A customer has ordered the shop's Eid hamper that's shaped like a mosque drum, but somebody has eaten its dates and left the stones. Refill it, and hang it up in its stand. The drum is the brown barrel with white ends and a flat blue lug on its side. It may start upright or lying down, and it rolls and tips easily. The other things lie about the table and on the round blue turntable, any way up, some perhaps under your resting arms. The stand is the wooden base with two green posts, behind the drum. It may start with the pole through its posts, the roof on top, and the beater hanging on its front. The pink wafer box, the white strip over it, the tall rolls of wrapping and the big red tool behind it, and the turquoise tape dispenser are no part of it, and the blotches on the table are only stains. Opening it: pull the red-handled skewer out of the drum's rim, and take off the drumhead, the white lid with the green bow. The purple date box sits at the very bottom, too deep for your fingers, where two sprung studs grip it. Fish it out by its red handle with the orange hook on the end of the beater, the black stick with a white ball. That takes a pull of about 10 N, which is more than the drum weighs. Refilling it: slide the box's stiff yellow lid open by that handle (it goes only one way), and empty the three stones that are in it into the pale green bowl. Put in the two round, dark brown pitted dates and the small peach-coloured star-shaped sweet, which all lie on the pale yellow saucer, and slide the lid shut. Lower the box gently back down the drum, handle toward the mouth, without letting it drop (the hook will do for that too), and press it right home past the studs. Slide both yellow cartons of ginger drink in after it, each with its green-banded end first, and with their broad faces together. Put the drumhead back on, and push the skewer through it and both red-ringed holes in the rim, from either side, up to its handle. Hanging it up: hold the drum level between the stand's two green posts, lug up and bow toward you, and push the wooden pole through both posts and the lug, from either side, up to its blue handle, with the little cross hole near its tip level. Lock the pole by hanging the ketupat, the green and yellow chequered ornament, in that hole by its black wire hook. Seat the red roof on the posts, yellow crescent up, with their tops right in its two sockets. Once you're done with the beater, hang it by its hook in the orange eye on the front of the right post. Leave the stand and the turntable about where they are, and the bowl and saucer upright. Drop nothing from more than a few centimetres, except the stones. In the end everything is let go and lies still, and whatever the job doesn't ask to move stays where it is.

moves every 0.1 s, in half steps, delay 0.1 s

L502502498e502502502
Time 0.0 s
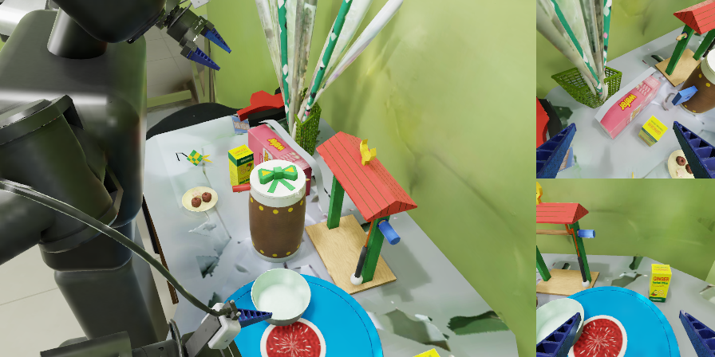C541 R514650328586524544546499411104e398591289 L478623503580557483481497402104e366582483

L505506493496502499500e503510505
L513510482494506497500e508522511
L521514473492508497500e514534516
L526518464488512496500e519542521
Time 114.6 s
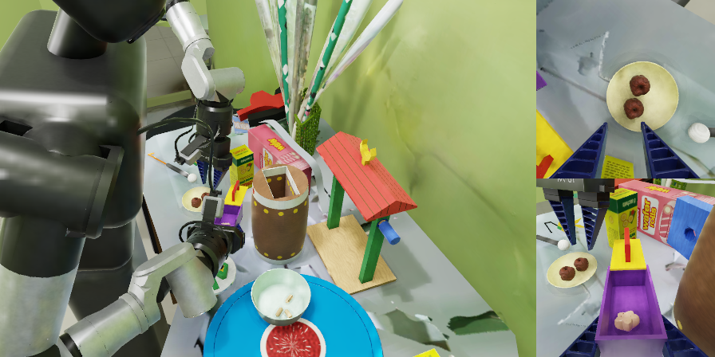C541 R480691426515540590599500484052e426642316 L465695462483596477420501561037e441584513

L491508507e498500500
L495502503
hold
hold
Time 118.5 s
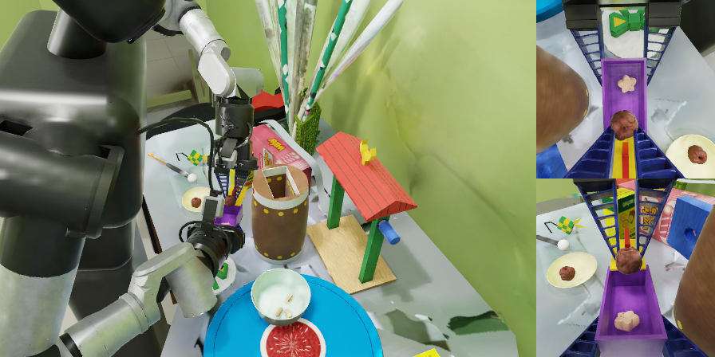C541 R481691426515540590599500484052e426642316 L482683435492587451401500516020e447591510

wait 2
L500510500
L500520500
L496524497
L496524497
L496524497
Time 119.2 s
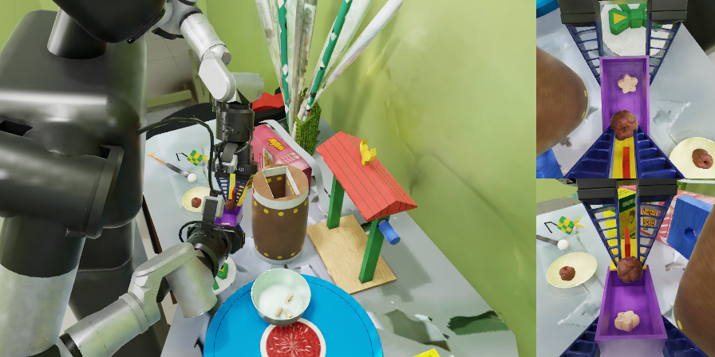C541 R481691426515540590599500484052e426642316 L482686435493587451401500516020e448593510

L496524499
L498516500500500502514
L498506500500500502512
L498502500500500500506
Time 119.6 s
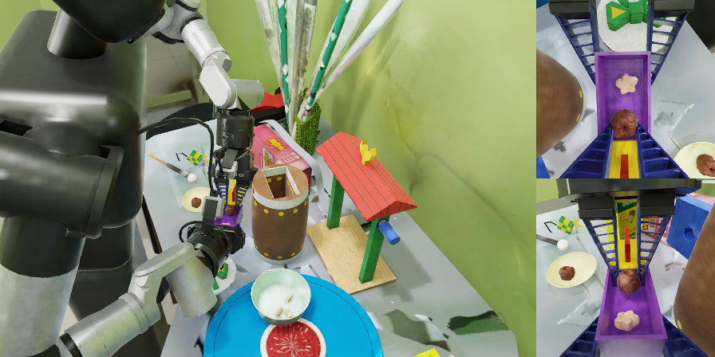C541 R481691426515540590599500484052e426642316 L482690434492587451401500516025e448595509

L500500502
hold
hold
L500484500
L500466500
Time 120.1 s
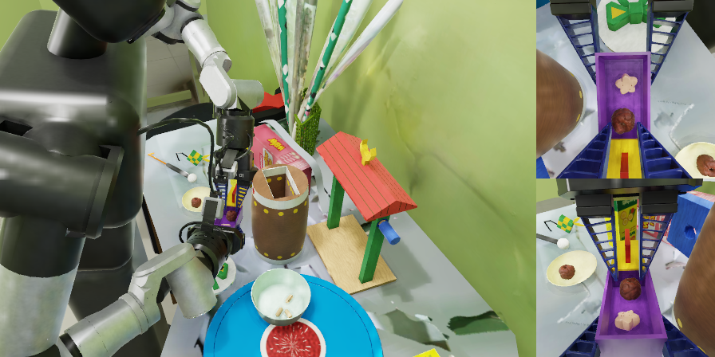C541 R480692426515541590599500484052e426642316 L482690434492587451401500516028e448595509

L500456500
R500504498 L502456500
R500504498 L483458518507516497507
R500504498 L464458537513530494507
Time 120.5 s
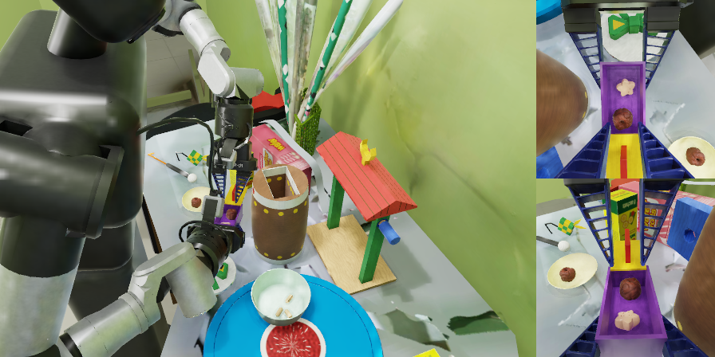C541 R480691426515540591599501484052e426642316 L480682435491587452402499518032e447590510

R500504498 L457458542515534492500
R500504498 L457458540515536492500
L476476523509522495500
L495492505503506496500
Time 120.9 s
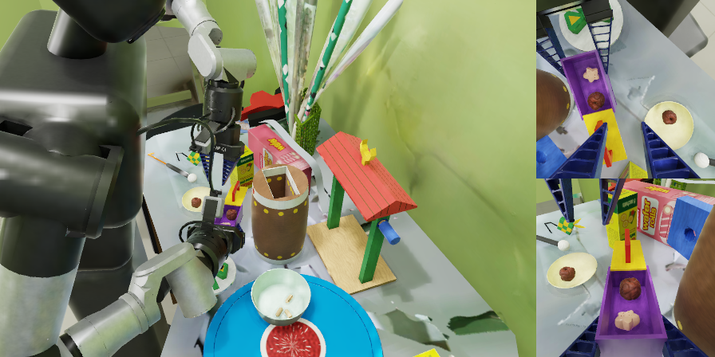C541 R481691426515540590599501484052e426643316 L473675443485592463408501538037e444582512

hold
hold
L497510508502502500500e496504501
L484540526507510497500e487518504
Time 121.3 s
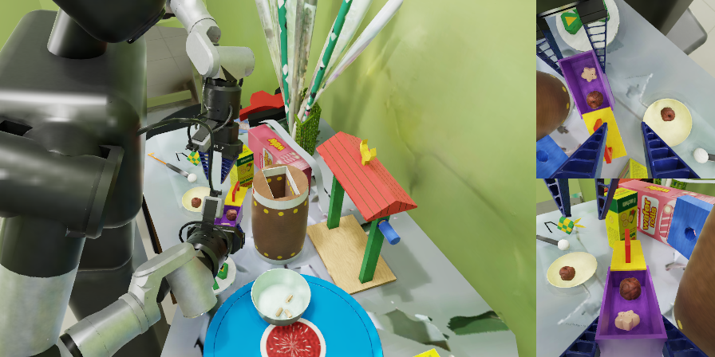C541 R480691426515540590599501484052e426643316 L472674443486592465409501541037e443581512

L462572547511520496500e475532506
L441588553511526496500e463540506
L433586552511526498500e459540506
L435570542510522500500e463534502
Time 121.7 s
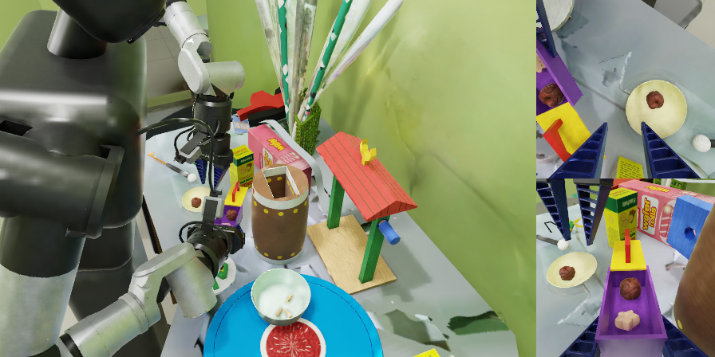C541 R481691426515540590599500484052e426642316 L465689454485596475417502556037e438587513

L453544527506516499500e473522502
L476518508502506500500e488508500
L494504499
hold
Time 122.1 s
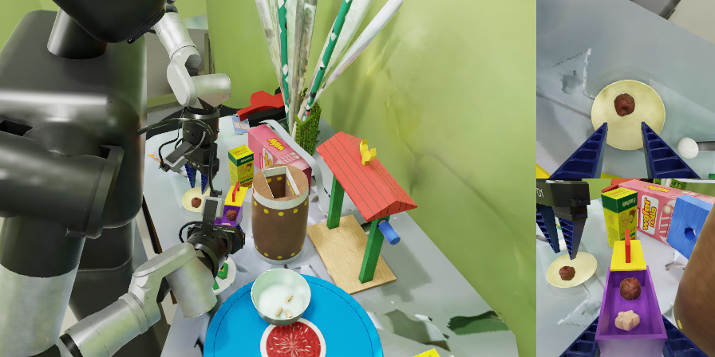C541 R481691426515540590599500484052e426642316 L457696459484597480422500563037e433591514

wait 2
L501508496
L499516494
L495522495
L493522495
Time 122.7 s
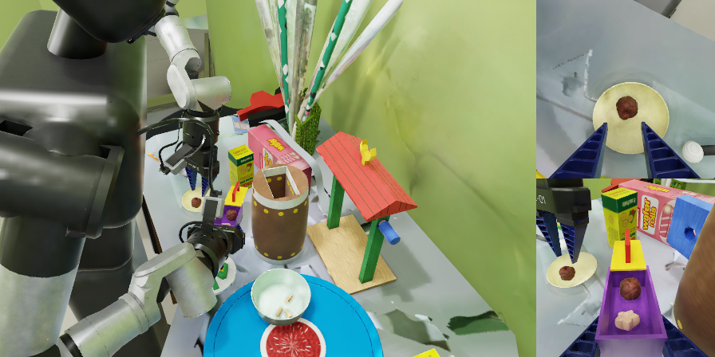C541 R481691426515540590599500484052e426642316 L457698458484597480422500563037e434592513

L493522495
L494520497500500502500
L492520497
L494520497
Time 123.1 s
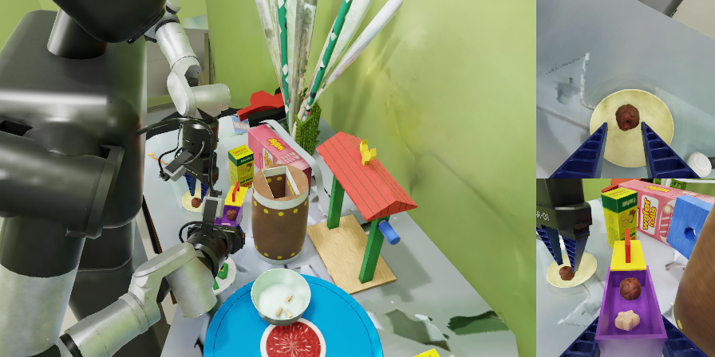C541 R481691426515540590599500484052e426642316 L456702457484597480422500563037e434596513

L492520497
L494520499
L494512499500500502479
L496504501500500502479
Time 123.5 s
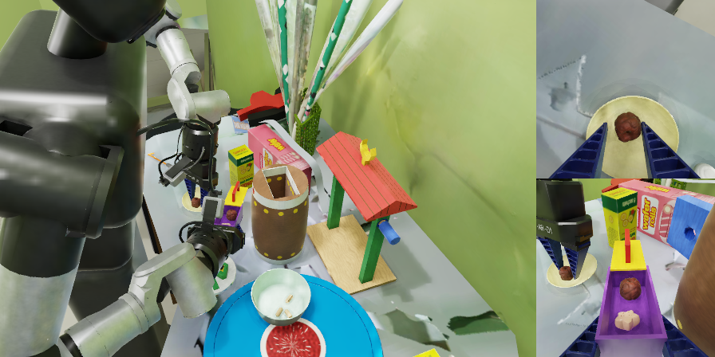C541 R481691426515540590599500484052e426642316 L456706456484597480422500563037e434599512

L496502501500500500489
hold
hold
hold
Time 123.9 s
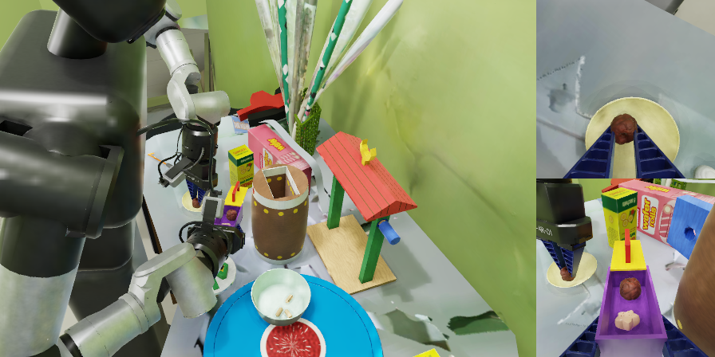C541 R481691426515540590599500484052e426642316 L456706456484597480423500563020e434599512

L498470502
L498440502
L526436476489488504500
L548446451478476509500
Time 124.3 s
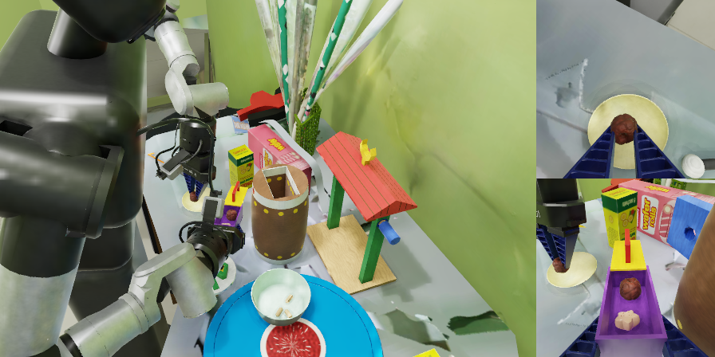C541 R481691426515540590599500484052e426642316 L455699455482596478421500561020e434595513

L565452450477472506500
L561452449478472509500
L559452447478472509500
L559452447476472508500
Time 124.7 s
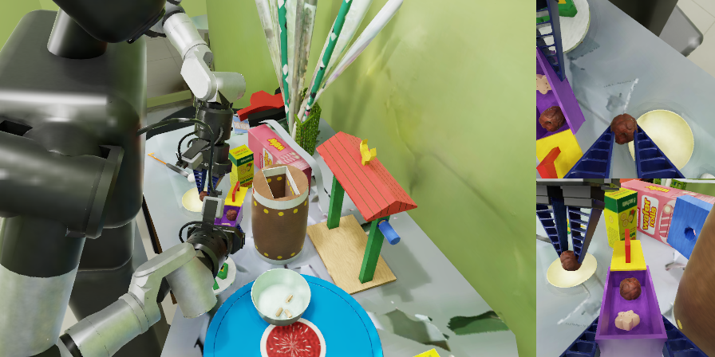C541 R481691426515540590599500484052e426642316 L465688443481589458410502544020e437593513

L537472471485484504500
L517494495
hold
hold
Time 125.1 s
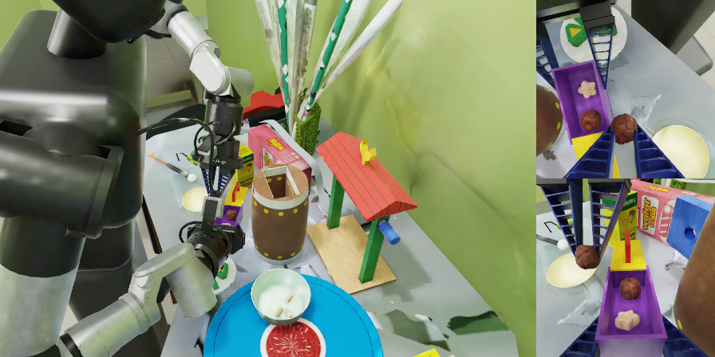C541 R481691426515540590599500484052e426642316 L471684438483585449406503535020e439593512

L520496477491490505500e505518495
L556488438472468512500e508550487
L565486435468462513500e504554485
L537494471485478508500e501528492
L511500496498494502500
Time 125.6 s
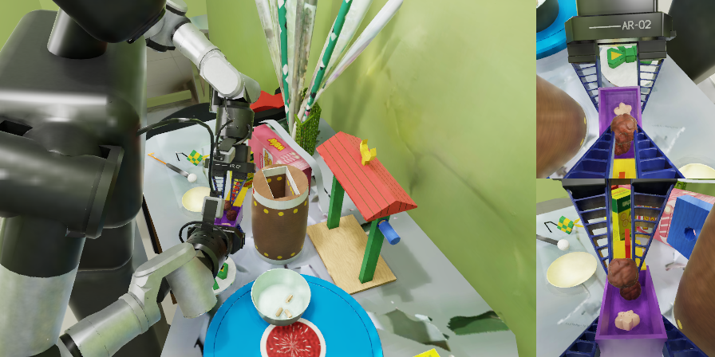C541 R481691426515540590599500484052e426642316 L480682428489574434401500517020e440601510

hold
hold
hold
L500510498
L498520498
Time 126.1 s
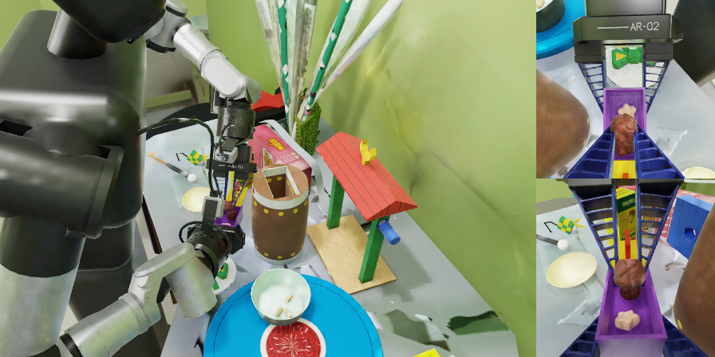C541 R481691426515540590599500484052e426642316 L481682428489574433401500516020e440602510

L496524497
L498524498
L498524498
L498522498
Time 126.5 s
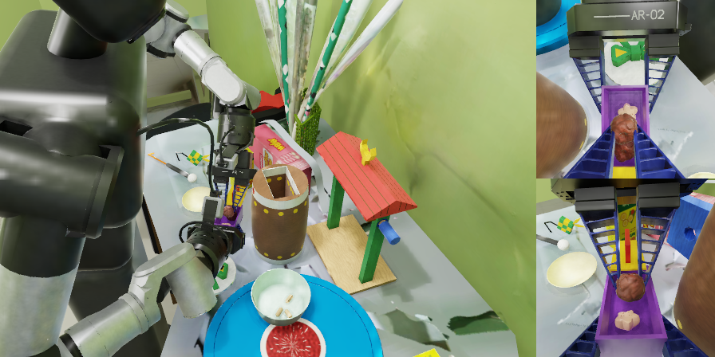C541 R481691426515540590599500484052e426642316 L481686427490574433401500516020e440604509

L498516500
L498508500500500502512
L498502500500500502512
L498500500498500500507
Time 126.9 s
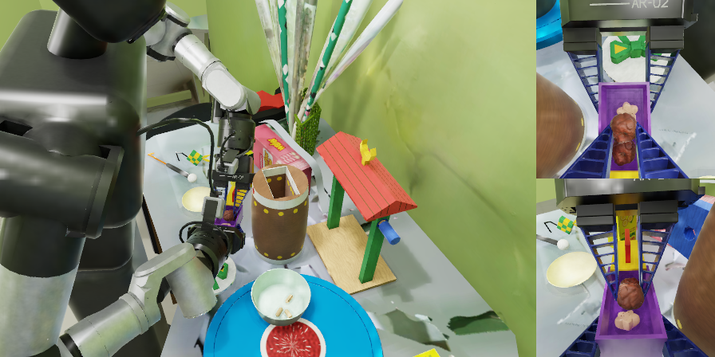C541 R481692426515541590599500484052e426642316 L480689427489574433401500515026e441606508

R500496502
R500496502
R499496504
R499496504 L500484502
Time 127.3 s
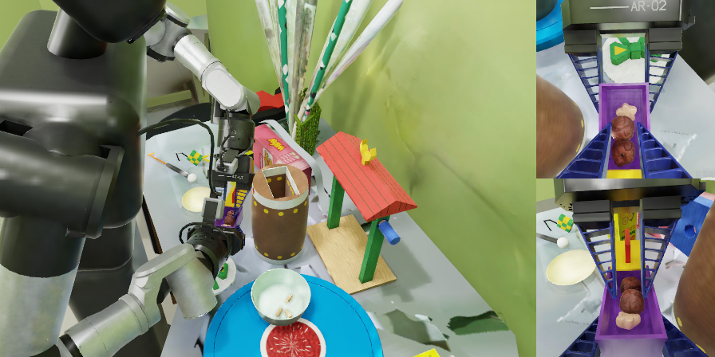C541 R481692425514541590599500484052e426642316 L480689427489573433401500516028e440606508

R500496502 L500466502
R502498500 L500456500
R500500500 L502454500
L502472500
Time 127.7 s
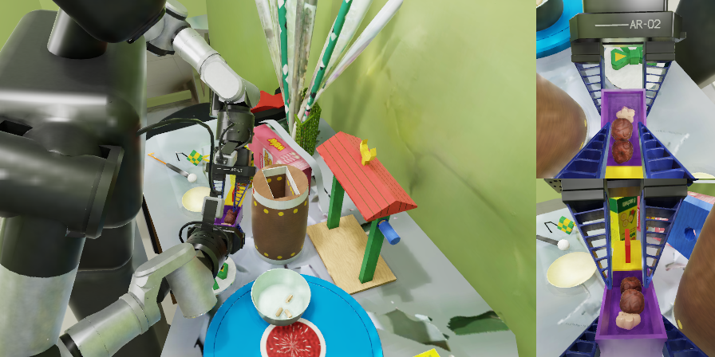C541 R481691426515540590599501484052e426642316 L480684427489573433401499515031e440603509

L502490498
hold
hold
hold
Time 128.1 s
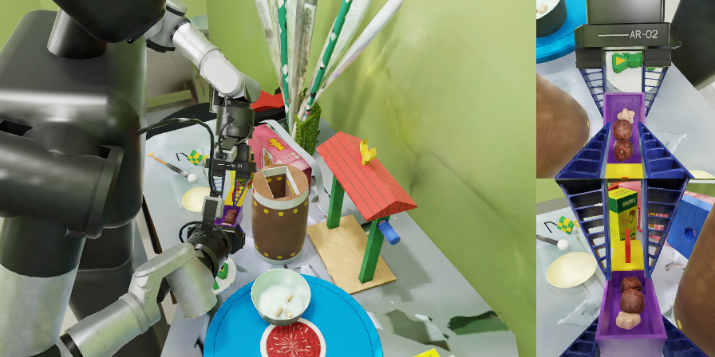C541 R481691426515540590599500484052e426643316 L480680427490573432401500515031e440601510

L505478531502502500510
L510460562502502500510
L520454578502498498505
L516454576
L514454575
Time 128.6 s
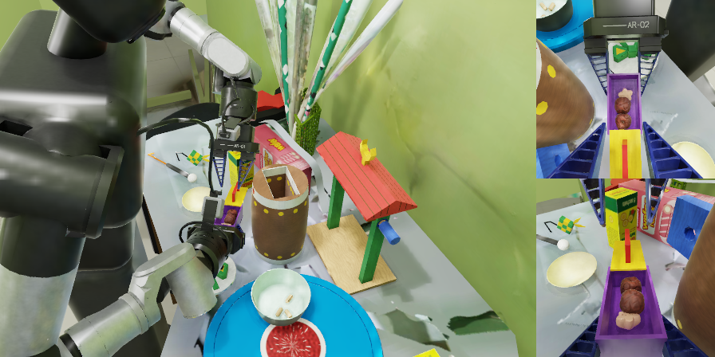C541 R481691426515540590599500484052e426642316 L482672439489573433401500516040e437593513

L514454575
L509474546
L504494515
hold
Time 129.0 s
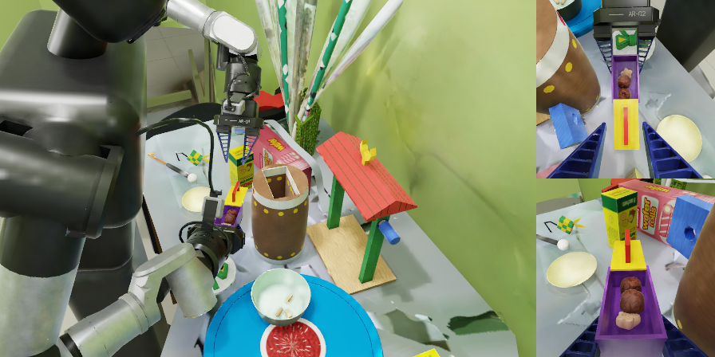C541 R481691426515540590599500484052e426642316 L484665450489574433401500516040e434586514

hold
L504530515504500499500e504514499
L508588540514500498500e511536494
L503604543516500499500e513540492
L501552520508500499500e507520495
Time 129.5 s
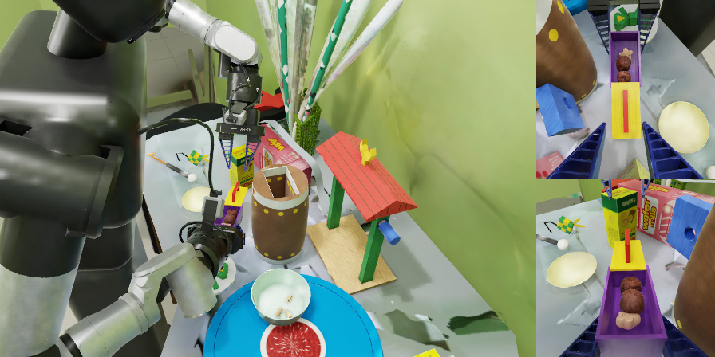C541 R481691426515540590599500484052e426642316 L485676455490578438401500516040e435590513

L504510503
L502500498
hold
hold
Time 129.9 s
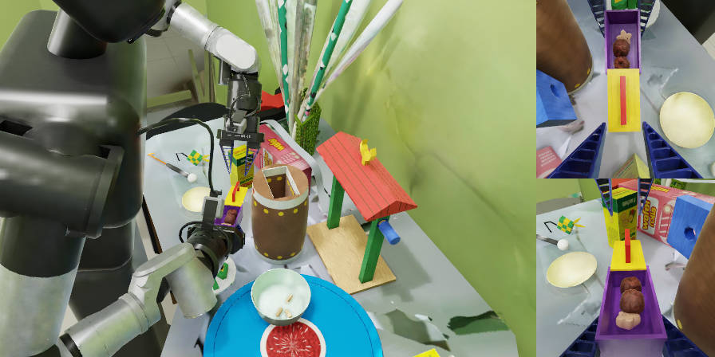C541 R481691426515540590599500484052e426642316 L485680457490579440401500516040e436592513

hold
L503510496
L501518492498500502500
L500522490
L498522489
L498520488
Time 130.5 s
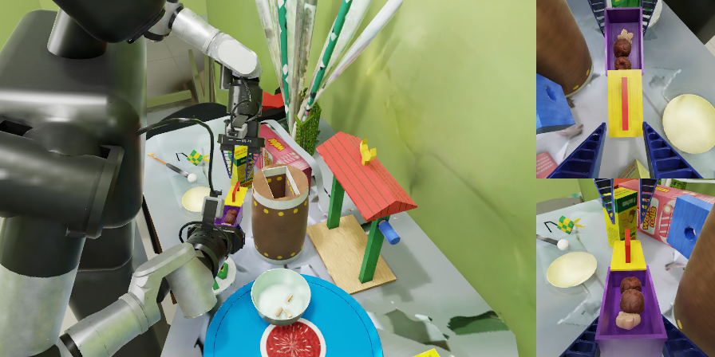C541 R481691426515540590599500484052e426642316 L485683455490579439401499516040e437594512

L498520488
L496520487
L496518487
L495510491500500500460
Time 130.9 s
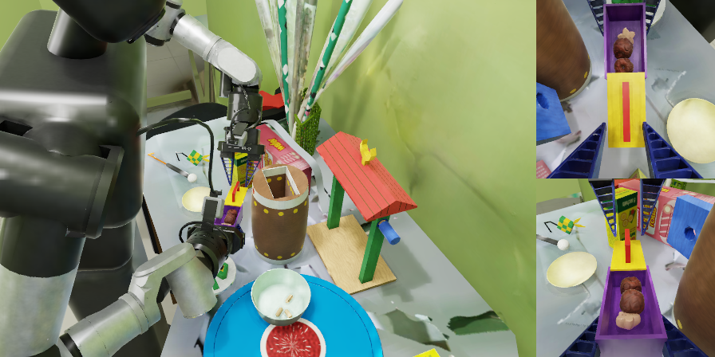C541 R481691426515540590599500484052e426642316 L485687453490579439401500516040e438597512

L497504495500500500460
L498502500500500502475
L500502502500500500494
L502502502500500500494
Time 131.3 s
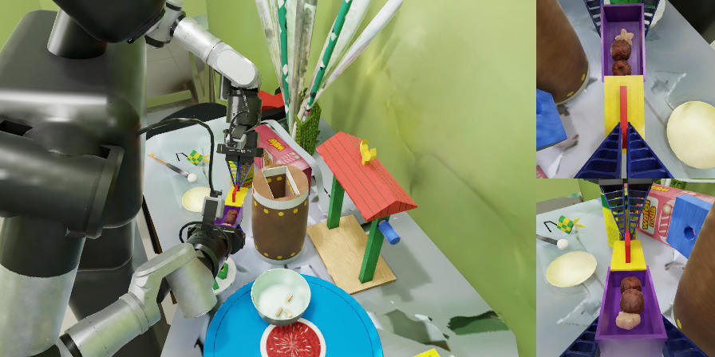C541 R481692426515540590599500484052e426642316 L485688451489579439401499516007e438598511

L502502502500500500494
L499500492
L497498481
L496494473
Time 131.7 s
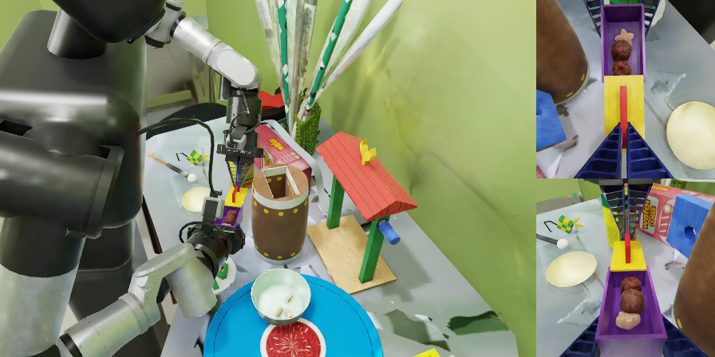C541 R481692426515540590599500484052e426642316 L484688451489579439401499516007e438598511

L498494473
L498496473
L498496471
L498496471
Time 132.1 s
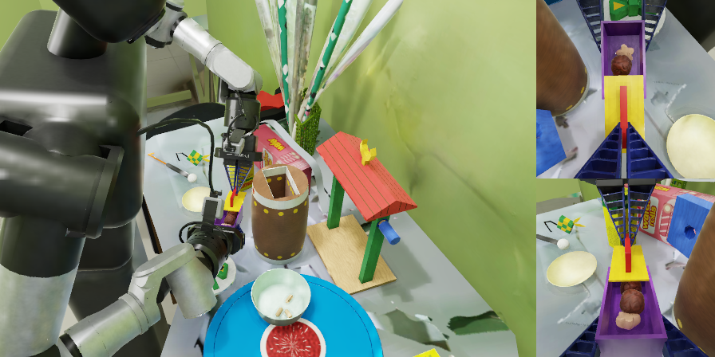C541 R480692426515540590599501484052e426642316 L483687446489579439401499516007e439599511

L498496473
L498496473
L498496473
L498496471
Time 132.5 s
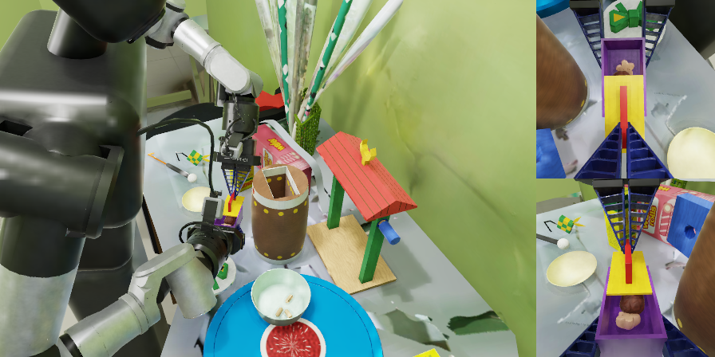C541 R480692426515541590599501484052e426642316 L483686441489579439401499516007e439599511

L498496473
L498496473
L498496473
L498496473
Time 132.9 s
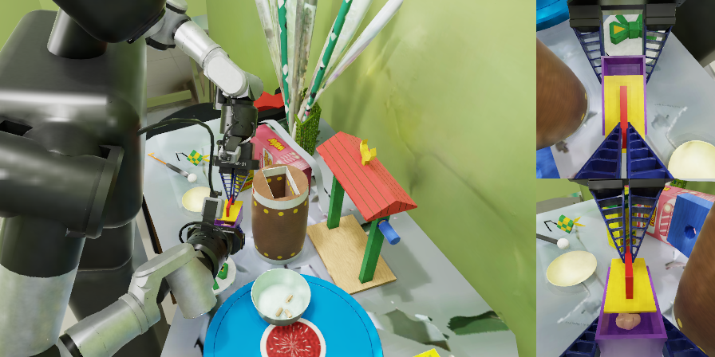C541 R480692426515541590599500484052e426642316 L482685436489579439401499516007e441600510

L498498473
L498498473
L498498473
R500496502 L499498484
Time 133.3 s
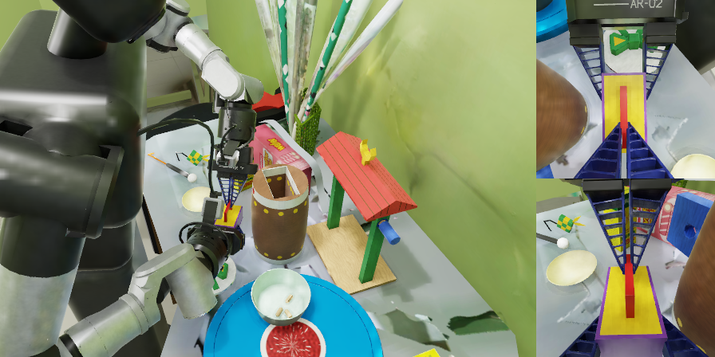C541 R481692425515541590599500484052e426642316 L481685431489579440401499516007e442601510

R499494504 L498496486
R499494504 L501498496
R501494504 L501498504
R501494504 L501500504498498500536
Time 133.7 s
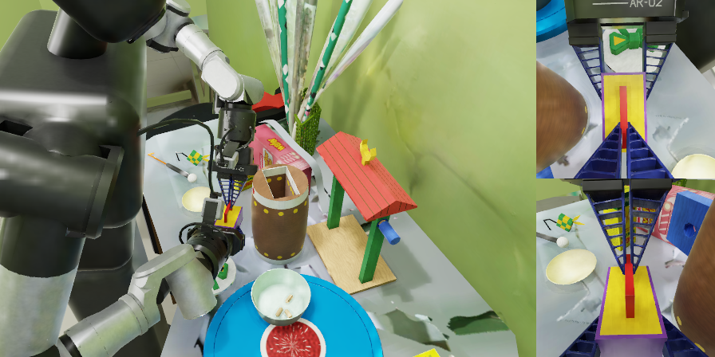C541 R481692425515541590599500484052e426642316 L481685431489579440401499517007e442601510

R499496504 L502502502500498500536
R500504498 L500502502500500500527
R501510494 L500500502500500500507
R501510494
